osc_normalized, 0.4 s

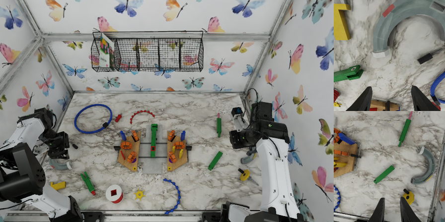R 256 -334 233, 42 8 -90, 18 -98 0, 25. L 264 401 107, 2 -8 -100, 95 32 -1, 58. Camera -122 -60 883, 63 0 -78, 0 -100 0

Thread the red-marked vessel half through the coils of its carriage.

[0.000, 0.000, 0.000, 0.000, 0.000, 0.000, 0.45, -0.138, 0.112, -0.088, -0.145, -0.031, 0.183, -0.24]
